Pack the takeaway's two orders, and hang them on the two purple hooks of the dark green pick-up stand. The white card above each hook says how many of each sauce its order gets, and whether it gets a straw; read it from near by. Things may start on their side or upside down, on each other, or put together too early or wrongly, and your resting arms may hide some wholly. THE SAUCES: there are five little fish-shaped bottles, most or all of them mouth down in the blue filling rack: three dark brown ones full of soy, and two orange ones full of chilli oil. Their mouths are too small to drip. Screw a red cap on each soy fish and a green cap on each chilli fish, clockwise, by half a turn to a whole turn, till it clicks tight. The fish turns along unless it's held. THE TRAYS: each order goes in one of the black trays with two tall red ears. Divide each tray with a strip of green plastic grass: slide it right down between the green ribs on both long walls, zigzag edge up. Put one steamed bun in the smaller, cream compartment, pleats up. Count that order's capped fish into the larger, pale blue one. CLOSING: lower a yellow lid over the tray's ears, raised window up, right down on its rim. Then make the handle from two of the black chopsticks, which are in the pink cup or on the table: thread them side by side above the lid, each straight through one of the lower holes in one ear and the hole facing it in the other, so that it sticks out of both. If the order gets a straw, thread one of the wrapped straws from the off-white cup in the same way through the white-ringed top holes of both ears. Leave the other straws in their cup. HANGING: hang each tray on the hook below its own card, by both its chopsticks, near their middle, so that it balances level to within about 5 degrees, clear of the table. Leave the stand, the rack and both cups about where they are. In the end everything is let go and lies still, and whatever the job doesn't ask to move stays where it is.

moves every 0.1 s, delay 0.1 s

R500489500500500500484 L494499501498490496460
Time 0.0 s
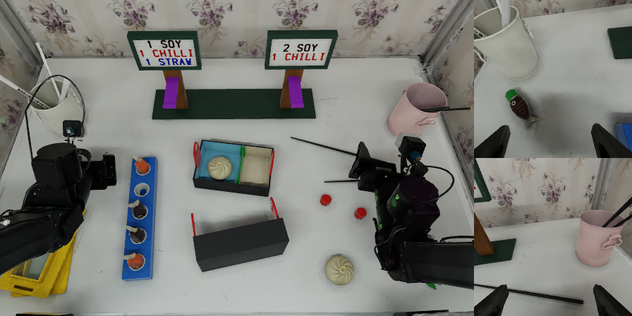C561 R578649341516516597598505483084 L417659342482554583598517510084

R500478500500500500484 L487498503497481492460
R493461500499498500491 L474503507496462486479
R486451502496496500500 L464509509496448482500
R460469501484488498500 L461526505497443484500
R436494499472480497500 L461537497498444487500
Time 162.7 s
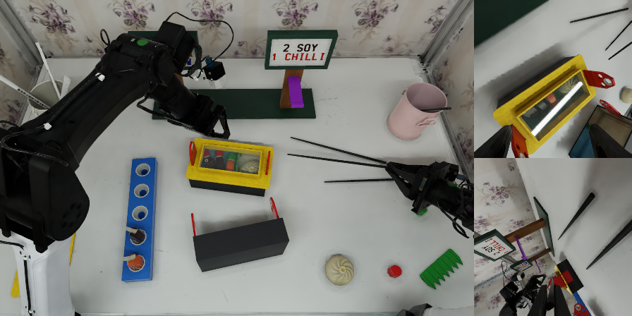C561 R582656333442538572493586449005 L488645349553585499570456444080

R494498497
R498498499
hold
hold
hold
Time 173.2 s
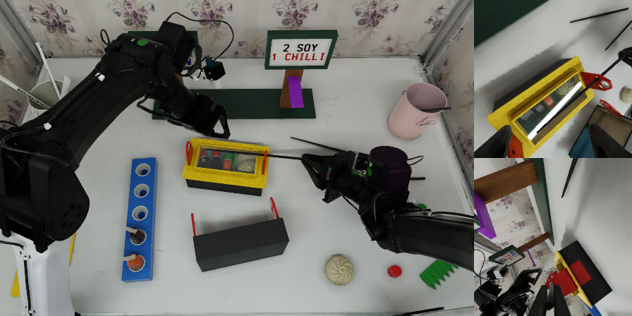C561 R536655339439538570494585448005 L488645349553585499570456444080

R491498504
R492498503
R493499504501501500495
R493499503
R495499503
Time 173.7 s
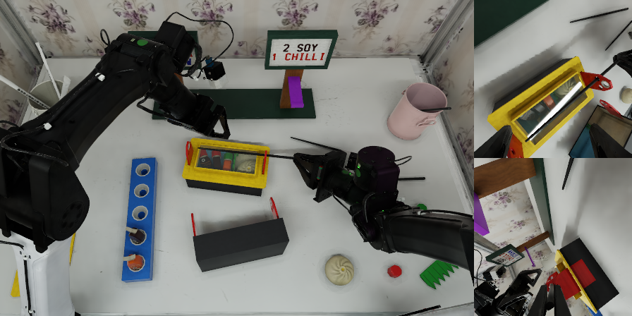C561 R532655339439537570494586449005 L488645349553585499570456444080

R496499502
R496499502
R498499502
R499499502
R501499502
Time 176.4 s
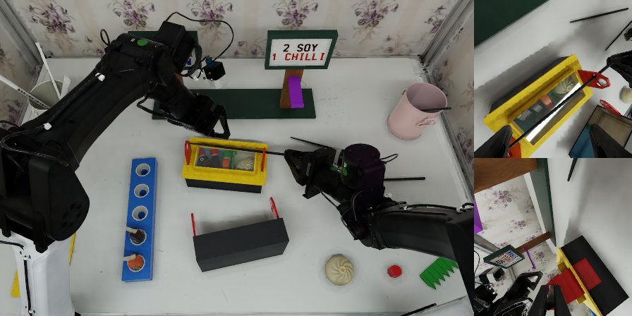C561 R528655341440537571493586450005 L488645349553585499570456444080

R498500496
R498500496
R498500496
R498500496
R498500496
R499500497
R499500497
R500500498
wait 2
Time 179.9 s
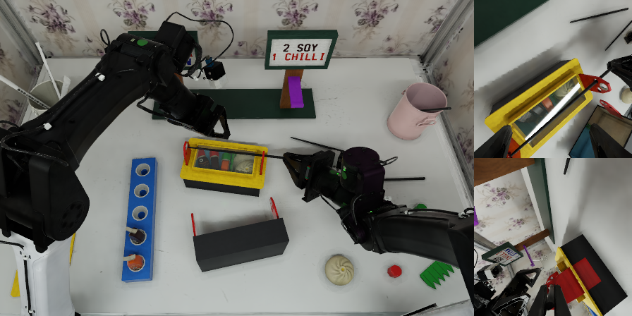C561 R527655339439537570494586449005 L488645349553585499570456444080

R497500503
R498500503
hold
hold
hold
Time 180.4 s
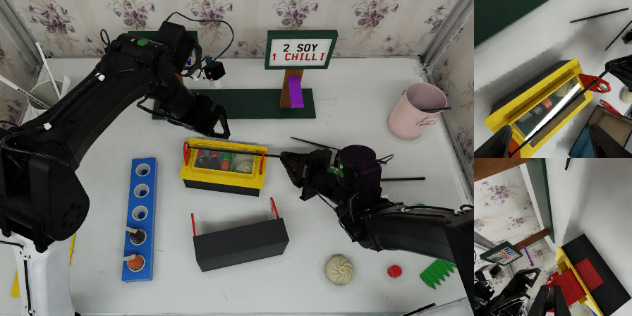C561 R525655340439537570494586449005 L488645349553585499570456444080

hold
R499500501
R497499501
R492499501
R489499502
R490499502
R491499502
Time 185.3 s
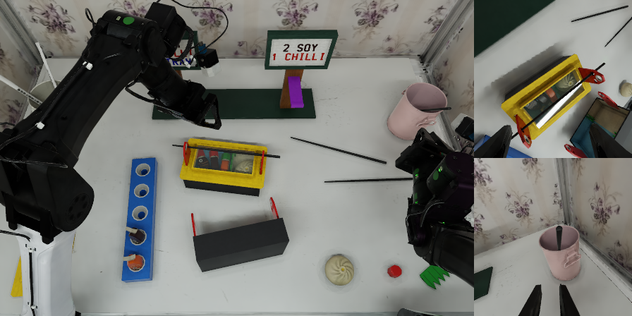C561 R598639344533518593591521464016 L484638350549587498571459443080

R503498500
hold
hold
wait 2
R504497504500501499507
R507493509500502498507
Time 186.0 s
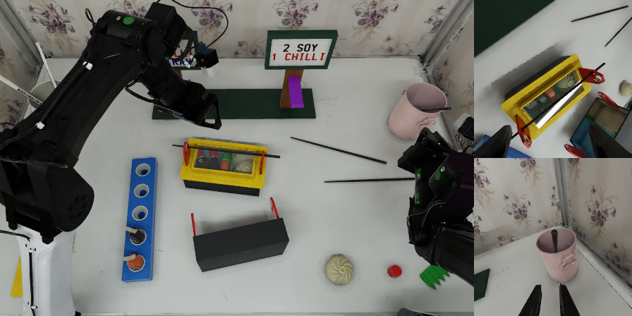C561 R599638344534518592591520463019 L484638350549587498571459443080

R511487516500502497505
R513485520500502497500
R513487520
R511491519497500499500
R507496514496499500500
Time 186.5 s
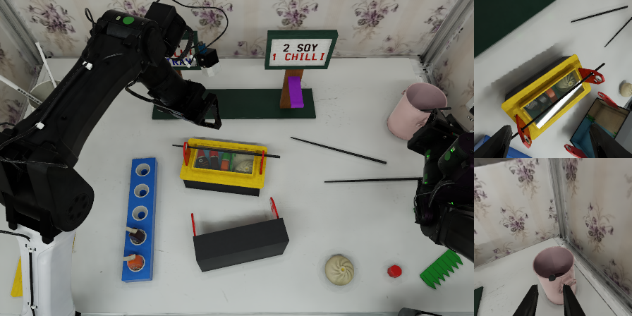C561 R605630352538512592590518460023 L484637350549587499571459443080

R504500510495499501500
R500506505495498501500
R497509502495498501500
R497510501496498501500
R496509501496498501500
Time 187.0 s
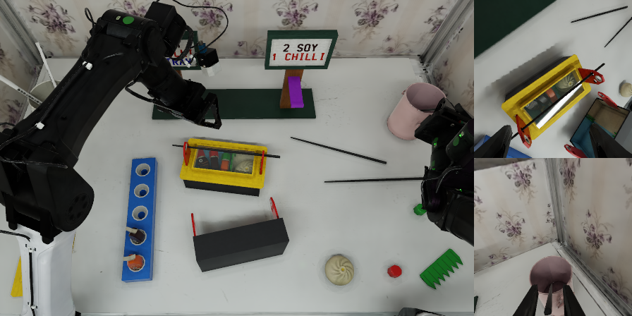C561 R607628354539513591590518459023 L484637350549587499571459443080

R496508501497498501500
R496507500497498501500
R497505501498498501500
R497504500
R498502500
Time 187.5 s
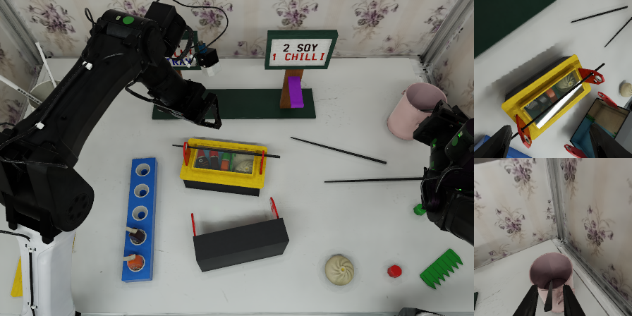C561 R606630354537516591590517460023 L484637350549587499571459443080

hold
hold
hold
hold
R500499500500500500476
R500500500500500500476
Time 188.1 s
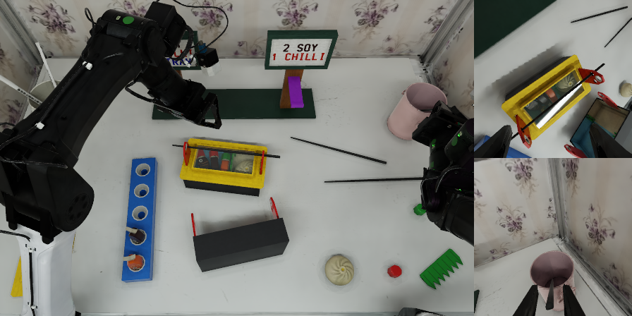C561 R606630354537516591590517461008 L484637350549587499571459443080

R500499500500500500491
R500499500500500500495
R500499500500500500495
R500499500500500500495
R500488495
R499476490
R497454481
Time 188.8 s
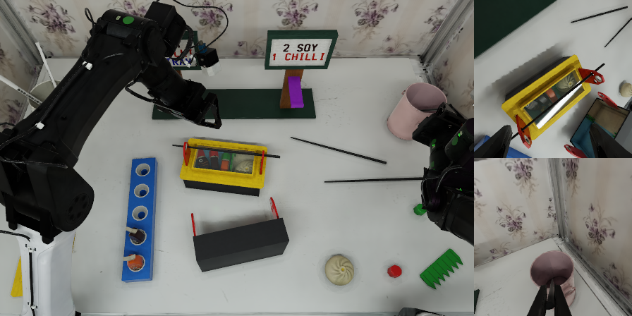C561 R606629353537518591590517461006 L484637350549587499571459443080

R497437475
R496430471
R495437469497500502495
R483458466493493513495
R471475463490487523495
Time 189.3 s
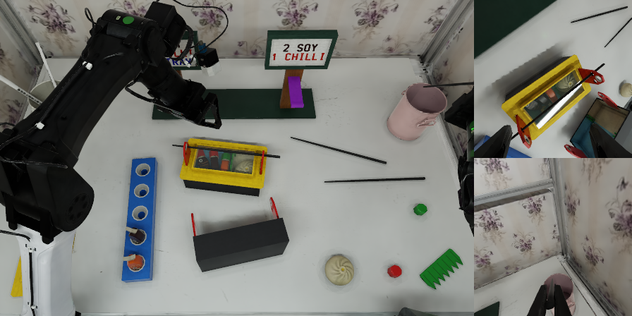C561 R603596343535509593591520463006 L484637350549587499571459443080

R454493459486479539495
R441503457484474552495
R441526462481473558495
R445544468479474560495
R458571480478477556495
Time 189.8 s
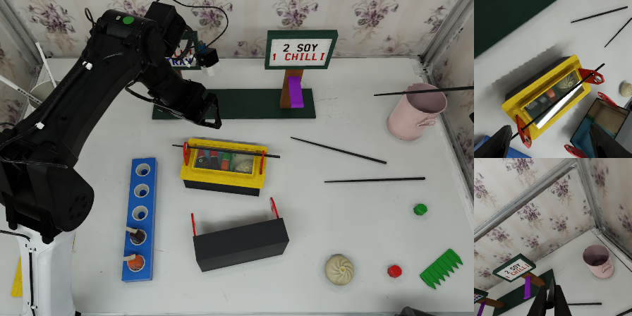C561 R588591329500529596576562482006 L484637350549587499571459443080

R467586489480480552495
R476596495483482548495
R482590500489484545495
R487580504495485542495
R490575507498486540495
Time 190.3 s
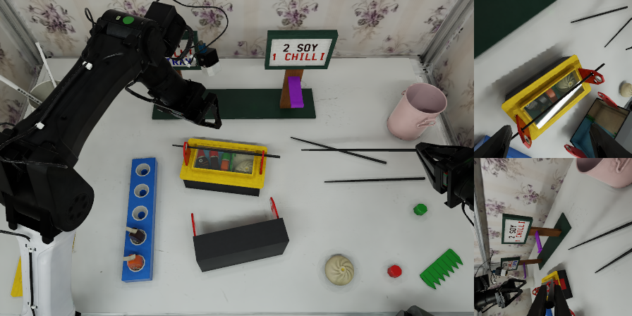C561 R582633326462542582528590467006 L484637350549587499571459443080

R489562507502488535495
R488550508505489529495
R486523507510492517495
R486502507512494507495
R490486505513496501495
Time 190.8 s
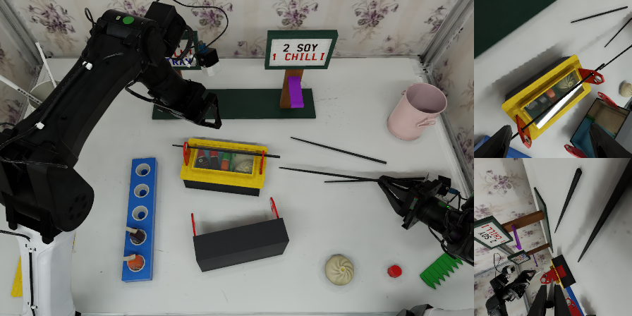C561 R578659327442529576494592461006 L484637350549587499571459443080

R492486504510497499495
R493493499505497501495
R493499496502497502495
R492501495500497502495
R492502495
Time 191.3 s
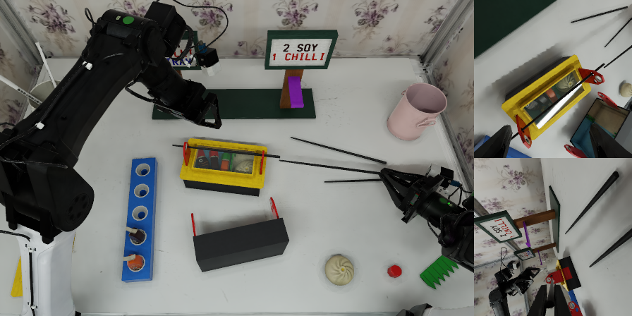C561 R578655329442523578496595469006 L484637350549587499571459443080

R493502496
R496501497
R498500499
hold
hold
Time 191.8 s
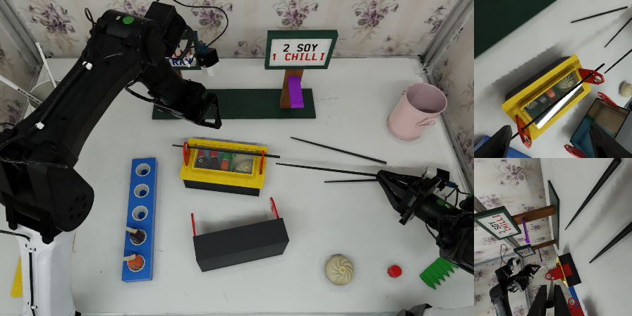C561 R577655328440523577495595468006 L484637350549587499571459443080

hold
R497500497500502500495
R495500494500504500495
R493499492500505499495
R496495496502507498495
R499493499503507497495
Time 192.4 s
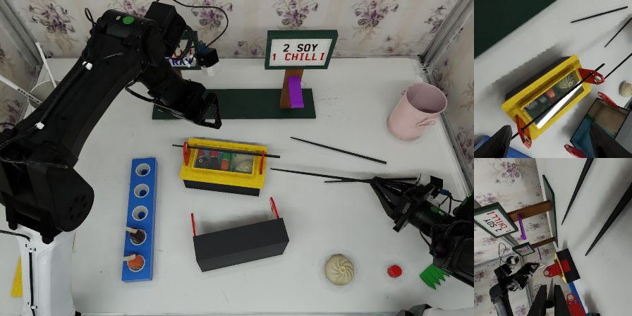C561 R573657324440523577493594467006 L484637350549587499571459443080

R501494501502507497495
R502494505502505497495
R501494509502503498495
R501497509501503498495
R502498509501502498495
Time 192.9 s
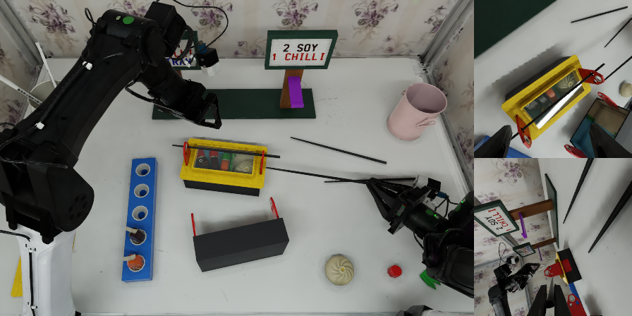C561 R570656324442523578493594467006 L484637350549587499571459443080

R504498509501502498495
R505498508501502498495
R505496508502503498495
R506495508502503498495
R506496508502503498495
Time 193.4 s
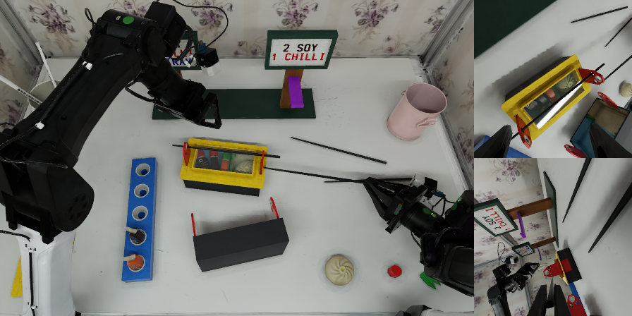C561 R569656325441523578493594467006 L484637350549587499571459443080

R506497507501503498495
R506497507501503498495
R505497506501502498495
R504497504
R502499502
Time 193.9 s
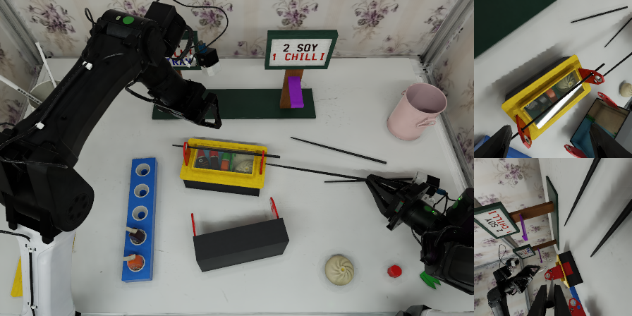C561 R571655326443523579494595468006 L484637350549587499571459443080

hold
hold
hold
R499500500
R498500501
R497500503501498500495
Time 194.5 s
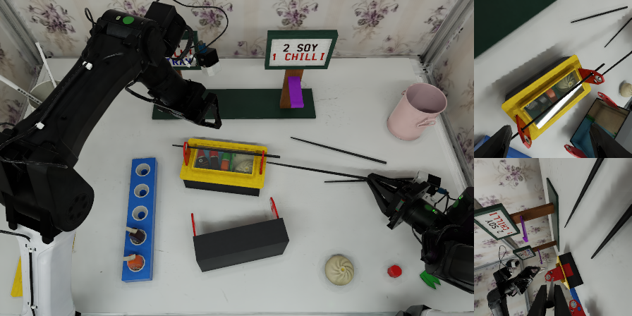C561 R571655326444523579494594468006 L484637350549587499571459443080

R495500504500497500495
R495500505500497500495
R495500504500497500495
R495503504500497500495
R495504504499497501495
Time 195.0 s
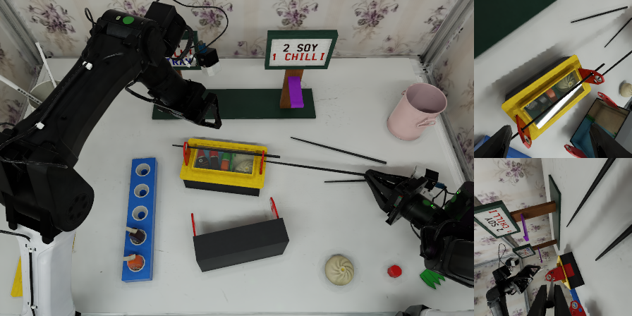C561 R570655329441523578495595468006 L484637350549587499571459443080

R494503504499497501495
R494501504501497500495
R495500504
R497501503
R498500502
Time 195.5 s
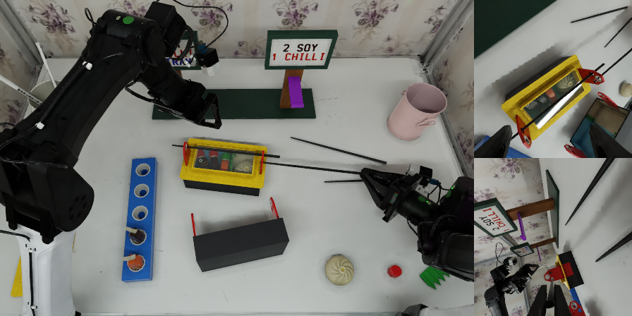C561 R568656330439523576496594467006 L484637350549587499571459443080

R499499502
hold
hold
R496499502
R493498503
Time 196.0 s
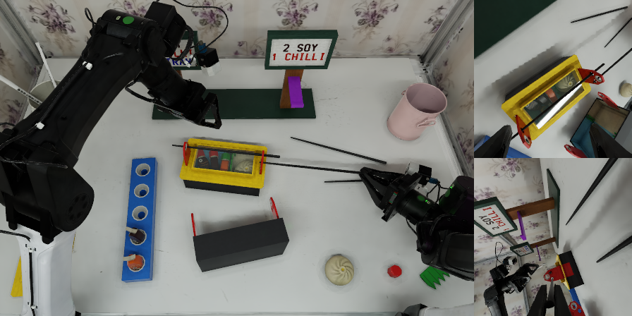C561 R567655330439523576497595468006 L484637350549587499571459443080

R484497505500502501495
R478496506500504501495
R469498505500504501495
R466499504500505502495
R466499505500505502495
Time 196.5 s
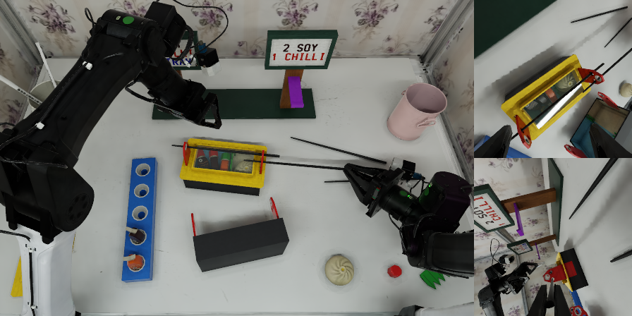C561 R556655332438523575498595468006 L484637350549587499571459443080

R466499506500505502495
R468499507500506502495
R469499507500506502495
R482498506501506501495
R486497507501506501495
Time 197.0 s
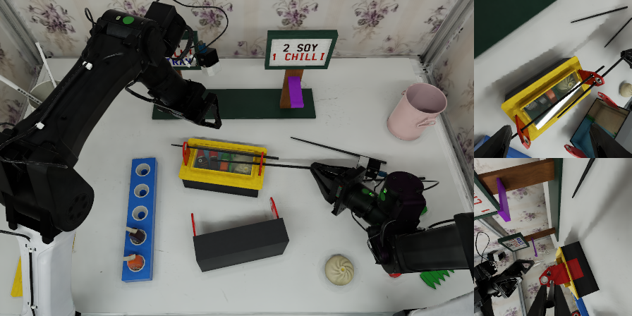C561 R539655333437524574497595467006 L484637350549587499571459443080

R487498507501505501495
R488498507501504501495
R490498506501504501495
R492498506501504501495
R492499505500503501495
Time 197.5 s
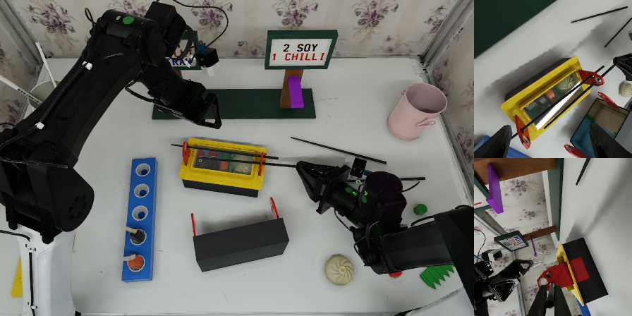C561 R533655334438523575497595468006 L484637350549587499571459443080

R494499505
R495499504
R495499503
R495500503
R496500503501501500495
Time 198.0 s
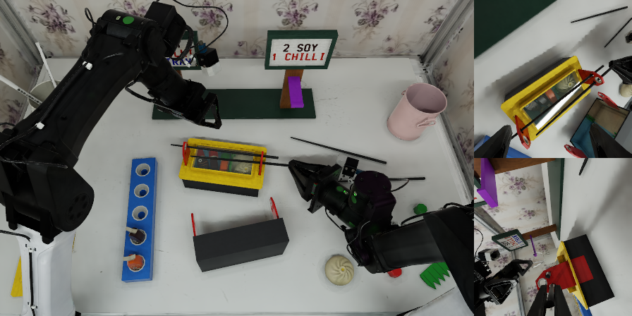C561 R529655335438523575496594467006 L484637350549587499571459443080

R496500503
R498499503
R500499502
R502500502
R502500502
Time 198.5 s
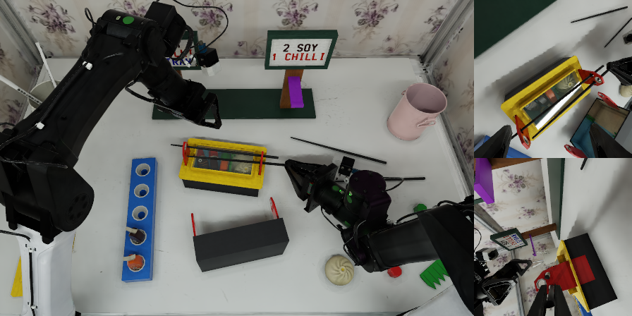C561 R528655335438523575497595468006 L484637350549587499571459443080

R502500502
R502500501
R502499502
R502500501
hold
hold
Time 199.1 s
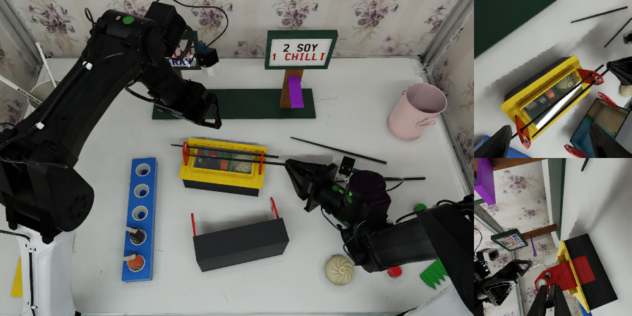C561 R528655335438523575496595468006 L484637350549587499571459443080

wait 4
R500500500
hold
R499500500
R498500501
R498500501
R496500502
R494500503
R493500502
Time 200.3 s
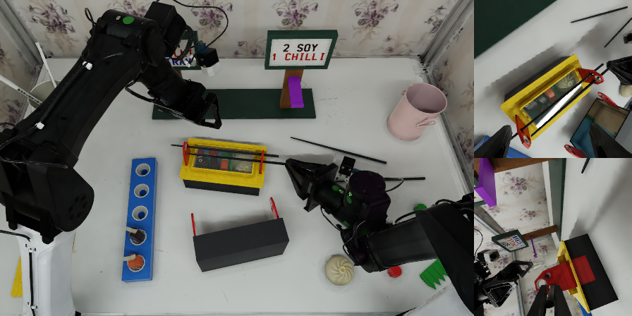C561 R528655336439523576496595468006 L484637350549587499571459443080

R493500501
R494500500499501500495
R495499499
R496499500
R497499500
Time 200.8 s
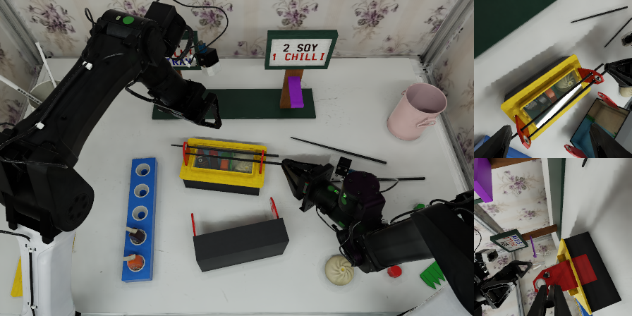C561 R526655335439523576495595468006 L484637350549587499571459443080

R498499500
R498499500
R498499500
R498499500
R498499500
R498499500
hold
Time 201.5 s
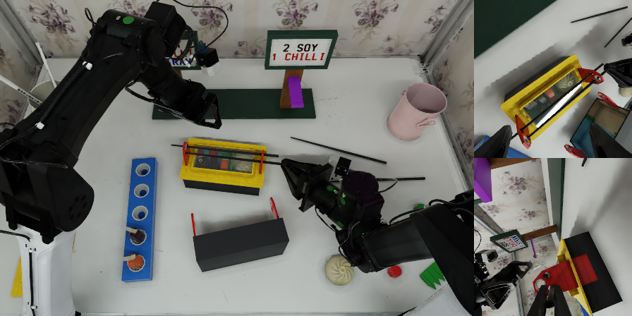C561 R526655336439523576495595468006 L484637350549587499571459443080

hold
hold
hold
hold
hold
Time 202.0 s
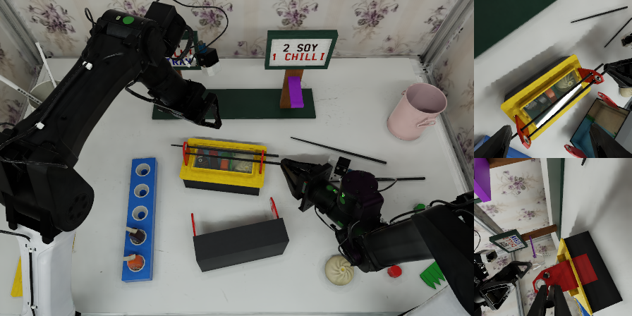C561 R525655335439523576496594467006 L484637350549587499571459443080

R498499500
R496498500
R491498501
R488498502
R490498502
R491499503
R492499503
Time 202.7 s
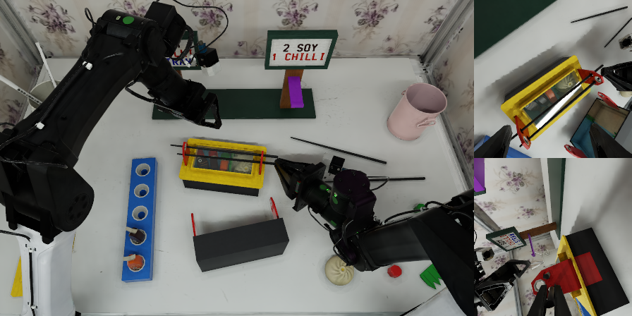C561 R522655336439524576497594467006 L484637350549587499571459443080

R490499503
R490500503
R492500503
R493500503
R493500503
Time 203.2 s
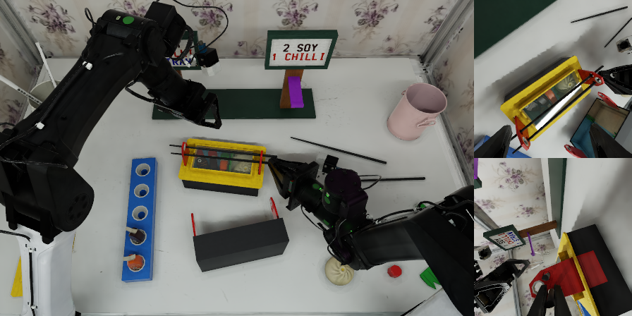C561 R518655336439524576497595468006 L484637350549587499571459443080

R494500503
R496500503
R498500503
R499500503
R499500502
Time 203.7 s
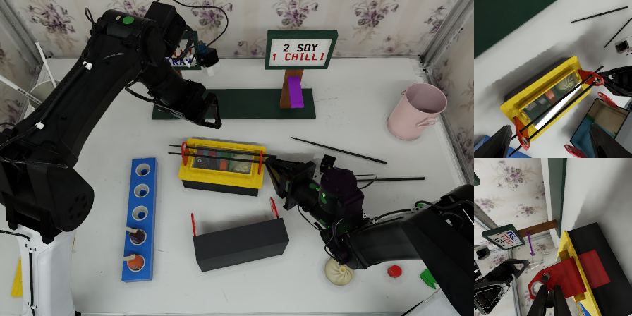C561 R517655336439525576497594467006 L484637350549587499571459443080

R499499502
R500499501
R500499501
hold
hold
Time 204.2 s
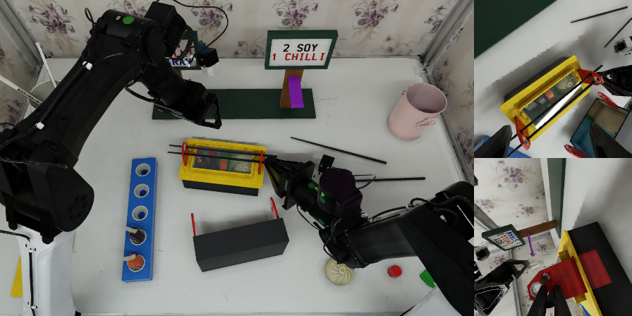C561 R517655336439524576496594467006 L484637350549587499571459443080

hold
hold
R501499500501501501514 L500500500500500500495
R501499500501501501512 L499500500500500500495
R501499500500500501509 L500500500500500500490
R500503499 L500500500500500500490
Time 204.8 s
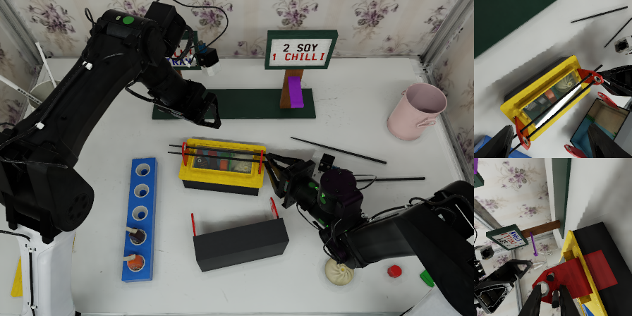C561 R517654337439521577495595469017 L484637350549587499571459443073

R500504499 L500500500500500500490
R500504499 L500500500500500500490
R500504498 L500500500500500500490
R500503499 L500500500500500500490
R500503499 L500500500500500500490
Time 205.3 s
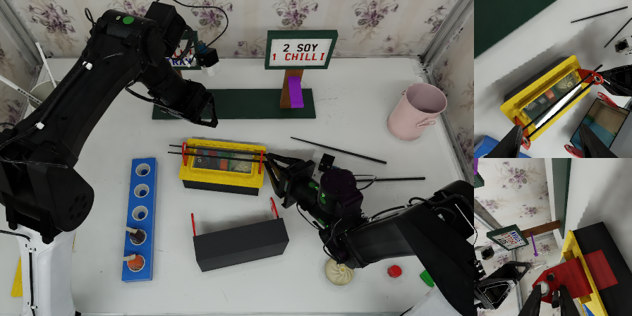C561 R517654337439521577494595469017 L484637350549587499571459443055

R500503499 L500500500500500500490
R501503499 L500500500500500500490
R501503499 L500500500500500500490
R501502500 L500500500500500500490
L500500500500500500490
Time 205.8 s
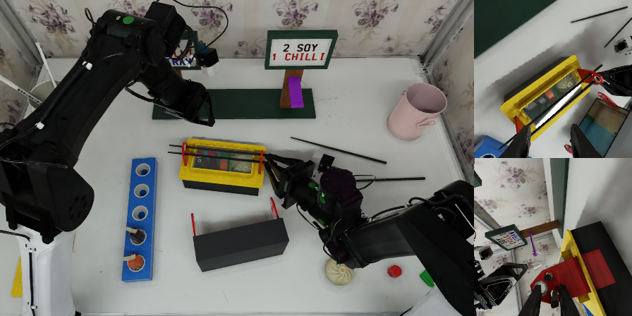C561 R517654337439522576495595468017 L484637350549587499571459443037

L500500500500500500490
L500500500500500500490
L500500500500500500490
L500500500500500500493
hold
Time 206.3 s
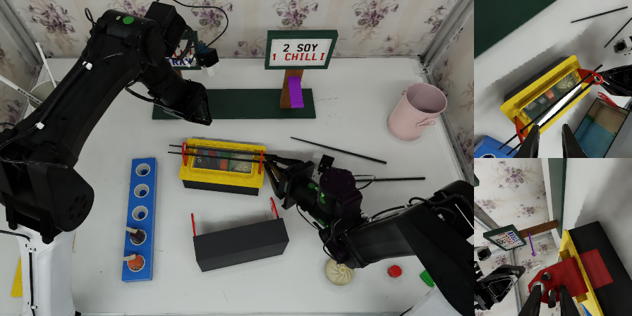C561 R517655337439523576495594467017 L484637350549587499571459443020

hold
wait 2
R505498493 L496493495506497502500
R510496487 L493486490513494505500
R522494477501501494500 L485471481525487510500
R530491472501502488500 L482450482539482513500
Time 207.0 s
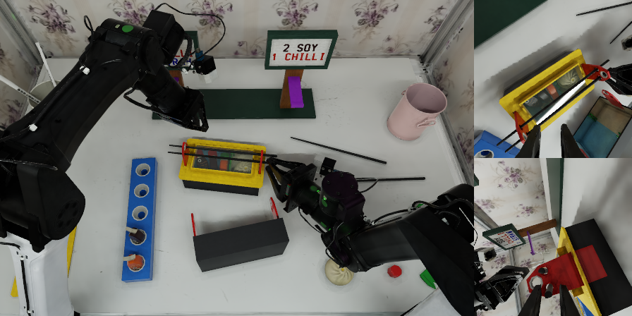C561 R519654333439524576496594467017 L481639345544590503576465445019

R539495473499501472500 L483453486545478511500
R543505476496501458500 L482466496546475508500
R548521476489498447500 L481499505540473503500
R551536475482496440500 L482522510535473499500
R554543471476491437500 L484530512533474495500
